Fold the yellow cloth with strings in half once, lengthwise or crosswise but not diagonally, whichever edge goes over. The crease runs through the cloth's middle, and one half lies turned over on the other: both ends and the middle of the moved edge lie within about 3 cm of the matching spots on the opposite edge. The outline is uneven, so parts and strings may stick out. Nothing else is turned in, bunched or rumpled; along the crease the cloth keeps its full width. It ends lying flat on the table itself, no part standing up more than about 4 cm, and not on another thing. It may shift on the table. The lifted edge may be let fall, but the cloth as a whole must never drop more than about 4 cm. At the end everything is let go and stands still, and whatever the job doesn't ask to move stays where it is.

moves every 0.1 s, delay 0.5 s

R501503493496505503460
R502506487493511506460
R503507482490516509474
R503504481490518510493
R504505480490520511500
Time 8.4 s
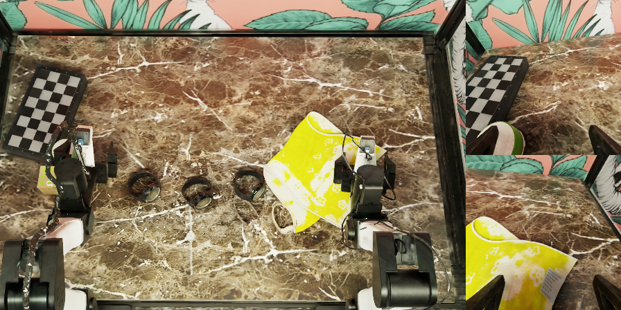C570 R576831373517547587598484489093 L415823376499542591599511496092

R505507478489521511500
R504506482491516508500
R504505483492515507500
R504503485493514507500
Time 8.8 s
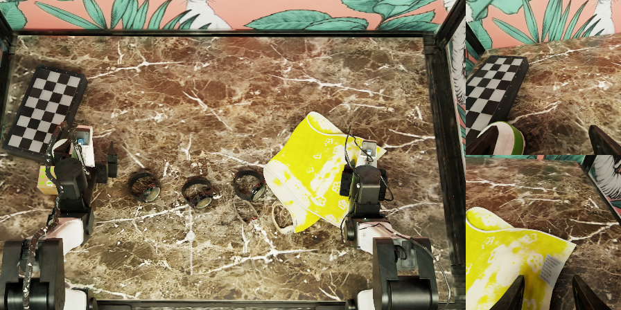C570 R576834369521555581598488482049 L415823376499542591599511496092

R503501486494513506500
R502497491496510504500
R501497492497509504500
R501497493497509503500
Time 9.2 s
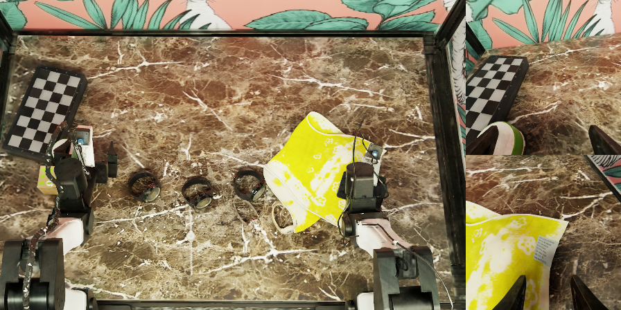C570 R577836364528566570594495468047 L415823376499542591599511496092

R501496493497509504500
R501496493497509504500
R501497493497509503500
R501496495499507502500
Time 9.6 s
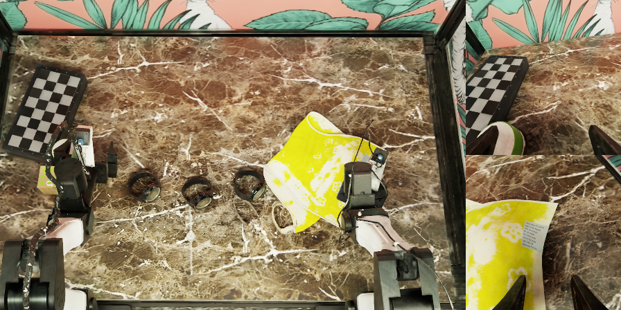C570 R578839360531573561591497458047 L415823376499542591599511496092

R501495497500504500500
R501494499
R501493501
R501493502
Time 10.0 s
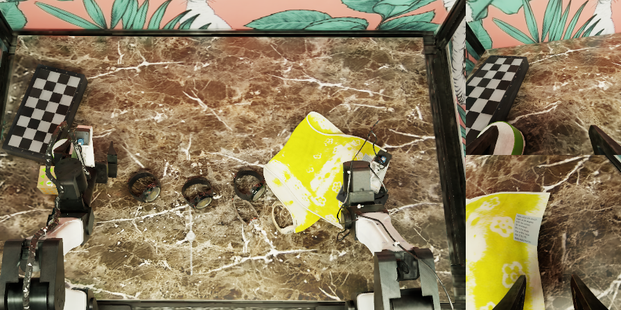C570 R578840357532577556587499452047 L415823376499542591599511496092

R500492502
R500493503
R500494503
R501497502
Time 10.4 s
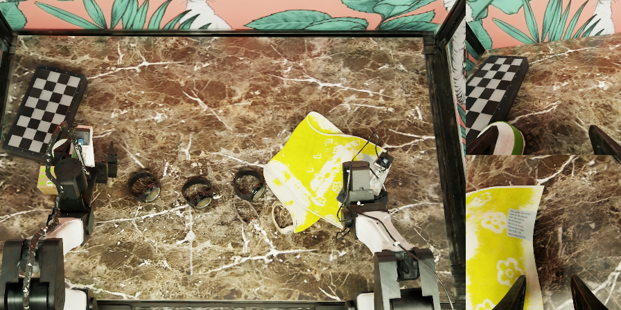C570 R578840356532579553586500449047 L415823376499542591599511496092

hold
hold
hold
R499505500
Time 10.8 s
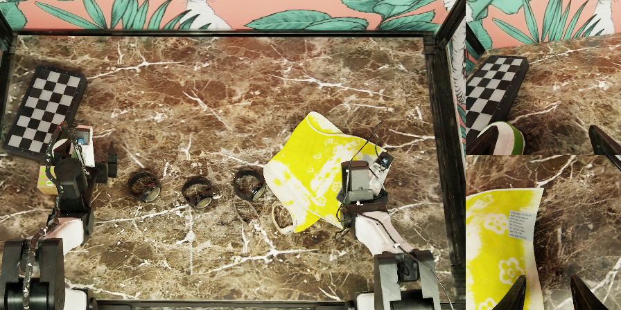C570 R578839356533578553585499448047 L415823376499542591599511496092

R499510499
R499514499
R500514498
R500517495
R500517496
R500519496
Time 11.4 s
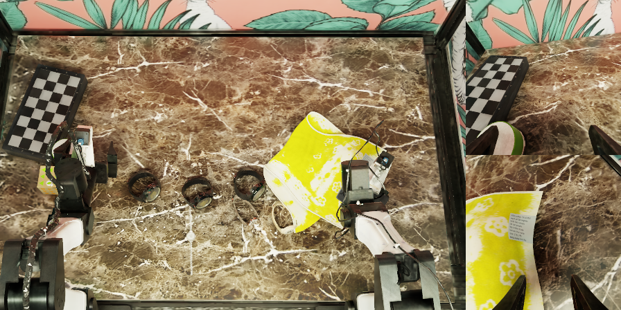C570 R578839356534577554585499448047 L415823376499542591599511496092

R500517495
R500516495
R500515496
R500515496
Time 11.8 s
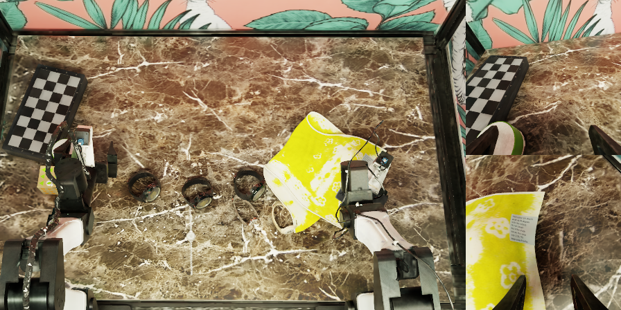C570 R578840357534577555585500448047 L415823376499542591599511496092

R500514495498499500460
R500511495498499500460
R500510495498499500475
R500511494498499500492
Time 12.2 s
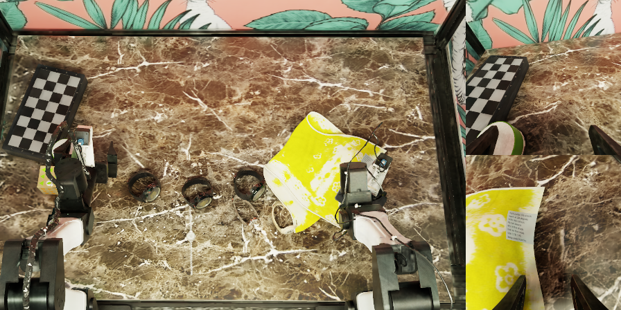C570 R578842357534577555585500448047 L415823376499542591599511496092

R500511494497499500493
R500509495497499500493
R500508495
R500506495
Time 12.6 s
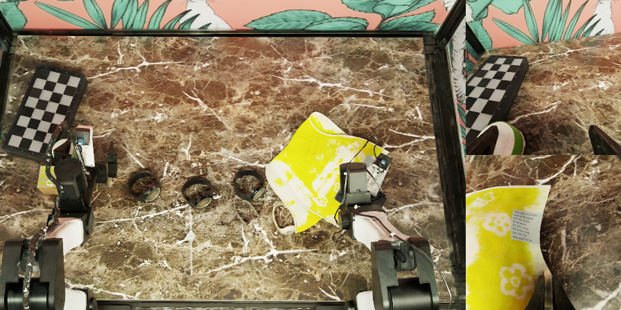C570 R578843357534576555585500448009 L415823376499542591599511496092

R500505495
R500505495
R500505495
R500504495
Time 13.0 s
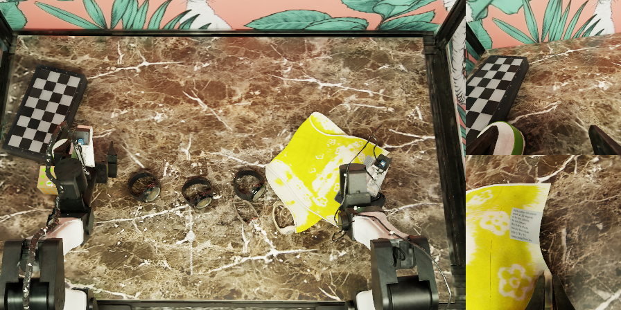C570 R578844357534576555585500448009 L415823376499542591599511496092

R500504495
R499504495
R499504495
R500504495
R500503496
R500503496
R500503496
R500503496
R500502497
R500502498
R501502498
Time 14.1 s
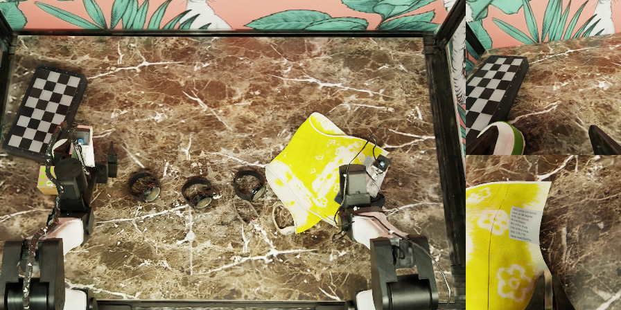C570 R578845357534576555585500448009 L415823376499542591599511496092

R500502498
R505488514
R510473530
R511455538500497500493
R509441543504494500493
R506428542507491500493
R503438535510493499493
R503430535512492499493
R495425535510489497493
R497432534511491497493
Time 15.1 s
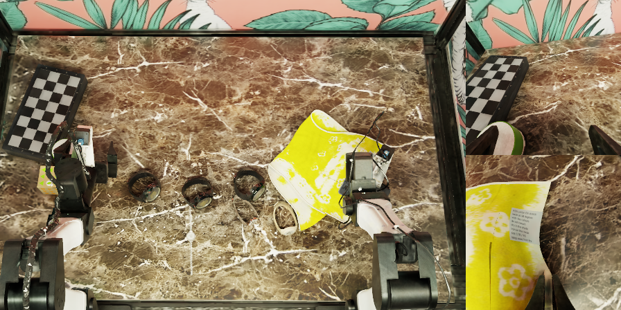C570 R580843360532581549586497449009 L415823376499542591599511496092

R491423538512489495493
R481441532509490490493
R470449534508489485493
R462468533506492480493
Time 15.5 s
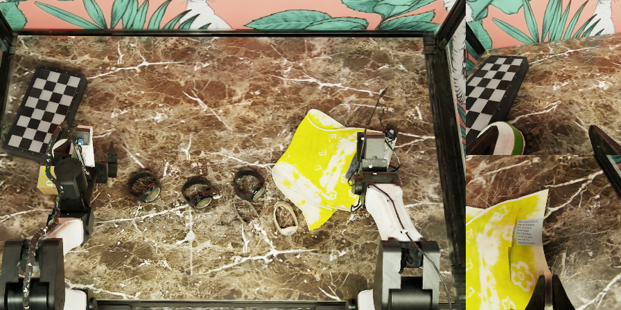C570 R580829366526584548591496458009 L415823376499542591599511496092

R465482529504496476493
R481481526507501481493
R484485526509503481493
R484491526509505480493
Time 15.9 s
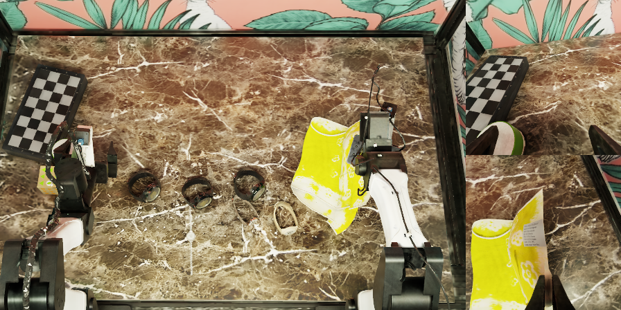C570 R576815372524583550595492469009 L415823376499542591599511496092

R486488527512505484493
R480490529513504484493
R481490529514505483493
R482488531514505485493
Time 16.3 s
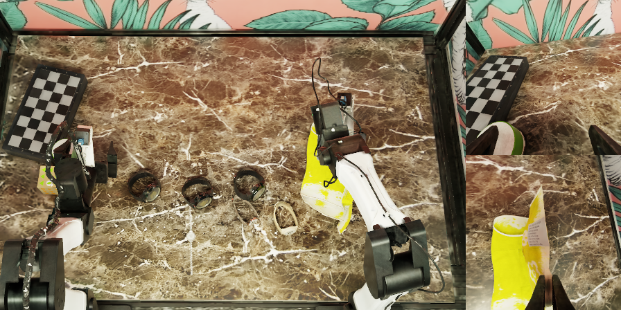C570 R563816376532582548595473483009 L415823376499542591599511496092

R477495529513503485493
R478496527513503485493
R477497528514503486493
R477498526513503488493
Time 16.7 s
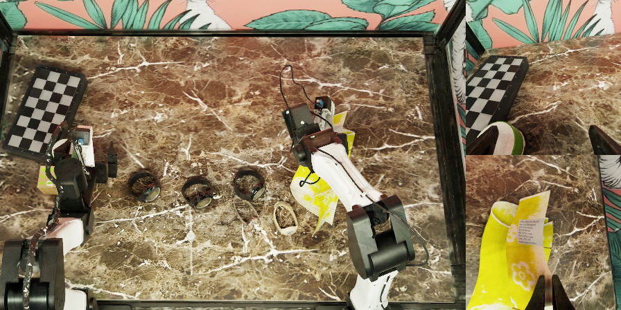C570 R558824377548577542587453488009 L415823376499542591599511496092

R480499522512503492493
R484499519511503494493
R487496517511502495493
R487490519512501496493
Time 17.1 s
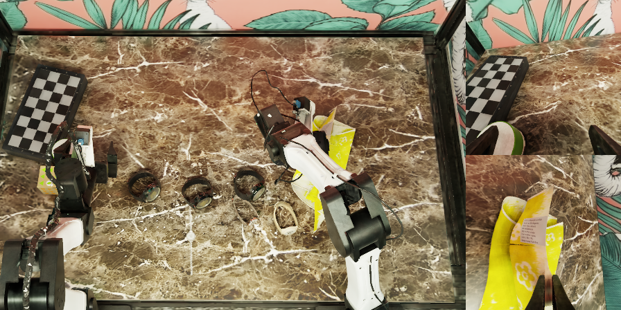C570 R552829380559570541579439490009 L415823376499542591599511496092

R486487520513501497493
R486487521514501497493
R486487521514501497493
R486488520514500497493
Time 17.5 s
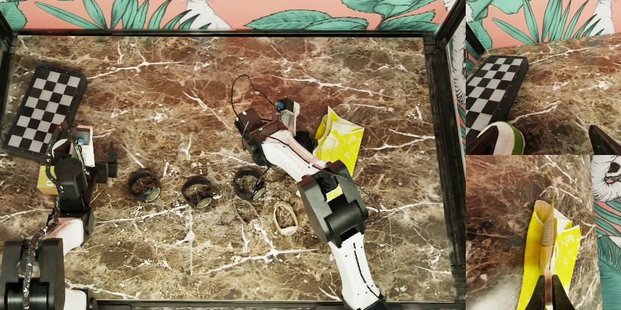C570 R547835382567562540570430491009 L415823376499542591599511496092

R487487519514500498493
R488485519514500499493
R489484519514500500493
R490483519515500501493
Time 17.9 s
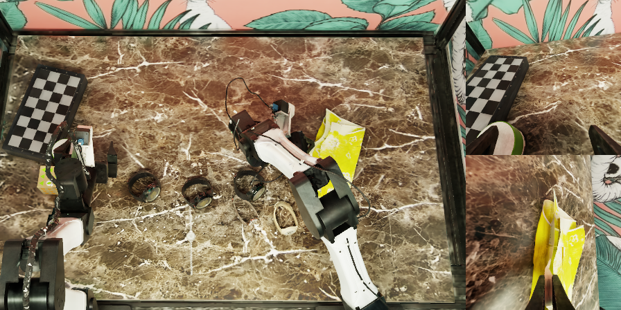C570 R545838383571559539566425492009 L415823376499542591599511496092

R490483519515500501493
R490484519515500501493
R490484519514500501493
R491486517513500502493
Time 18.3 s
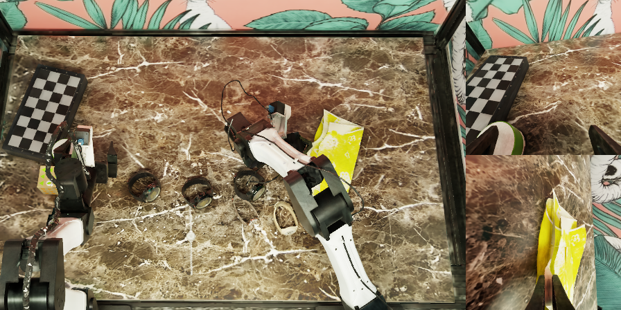C570 R544839383573557538564423493009 L415823376499542591599511496092

R494490512509500501493
R497495506505500501493
R499497503
R499499502
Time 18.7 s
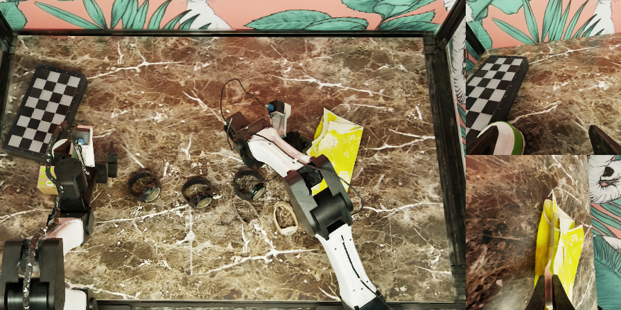C570 R543838384573555540563423490009 L415823376499542591599511496092

hold
hold
hold
hold
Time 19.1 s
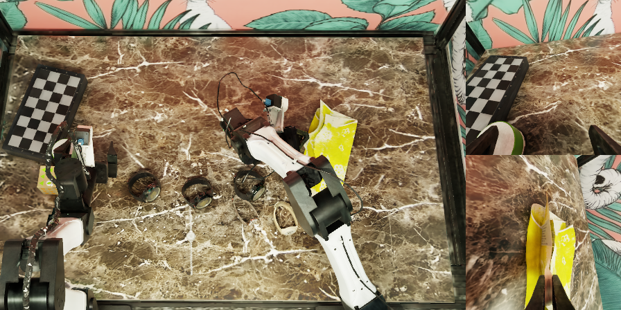C570 R542835387573552544564425484009 L415823376499542591599511496092

R500500499500500500530
R500500499500500500530
R500500499500500500521
hold
hold
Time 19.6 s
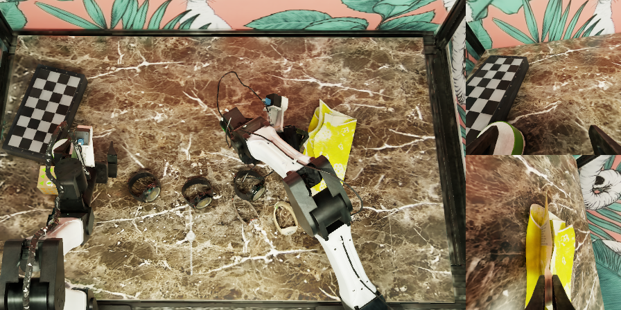C570 R541835388573552545564425483009 L415823376499542591599511496092

hold
R499486491502500507540
R498472483504500515540
R497458475506500522535
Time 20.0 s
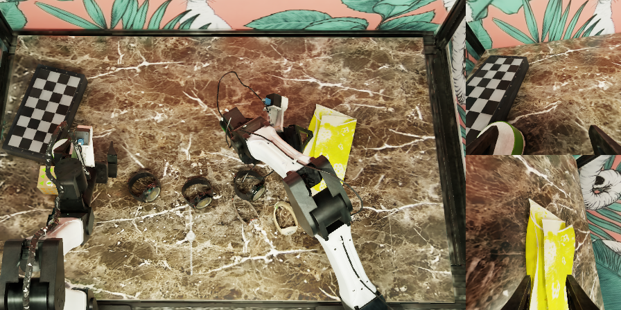C570 R541835388573552545564425483037 L415823376499542591599511496092

R493447476509500527516
R491449477510500529508
R491458475507500528500
R492478482503500520500
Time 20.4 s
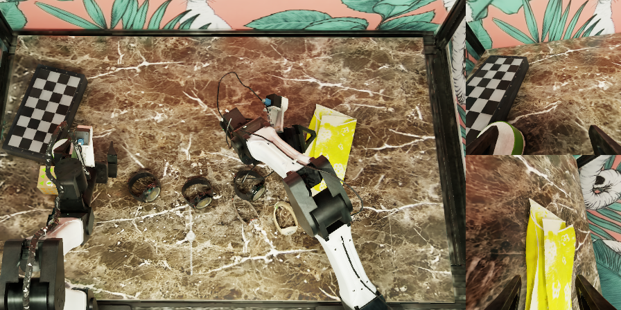C570 R542835386572553545565426483067 L415823376499542591599511496092

R493493489500500513500
R495505494498500507500
R497507494497500505500
R498506495498499504500
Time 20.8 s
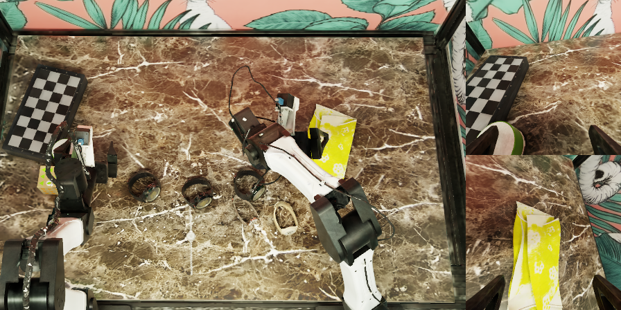C570 R541818379559563551580444477092 L415823376499542591599511496092

R498505496498499503500
R498502497
R498497500
R499496501
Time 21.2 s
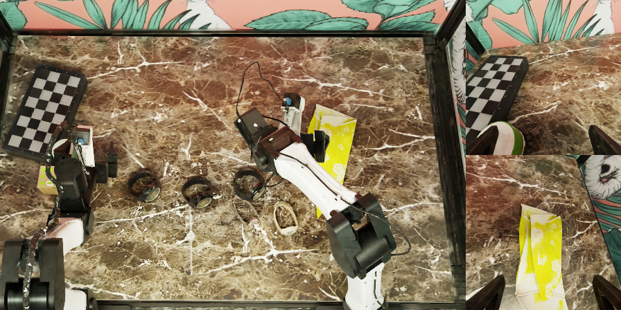C570 R540813376551568553586455475092 L415823376499542591599511496092

R499496501
R500497501
hold
hold
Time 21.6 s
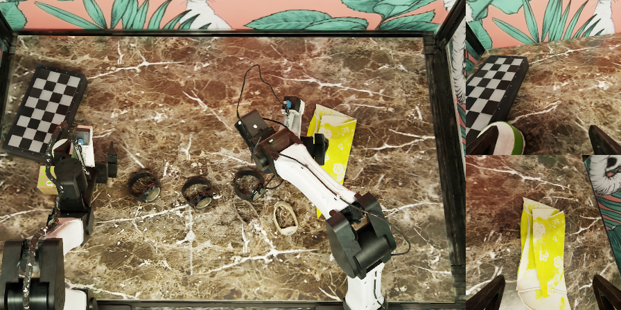C570 R540815375550570551586455477092 L415823376499542591599511496092

hold
hold
hold
hold
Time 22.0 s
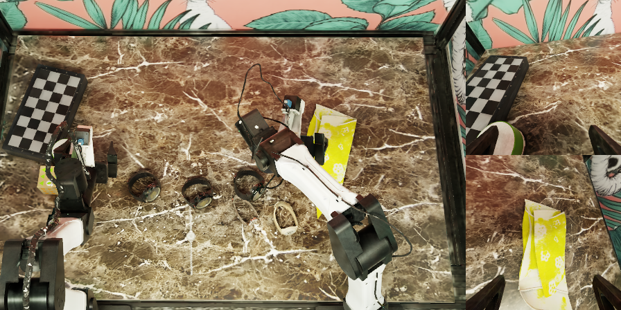C570 R539814375549570552587457476092 L415823376499542591599511496092

hold
hold
hold
hold
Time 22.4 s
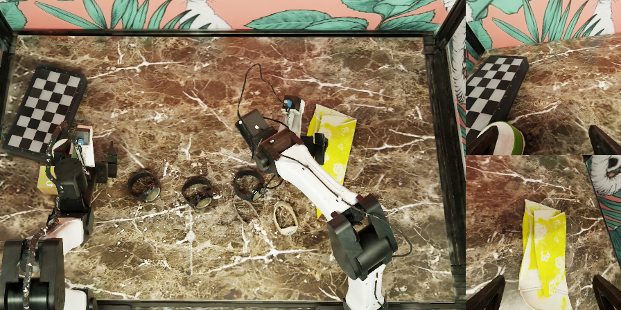C570 R539814375549570552587457476092 L415823376499542591599511496092

hold
hold
hold
hold
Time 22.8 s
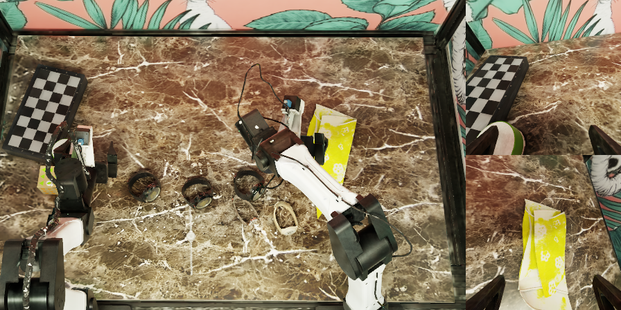C570 R539814375549570552587457477092 L415823376499542591599511496092

done
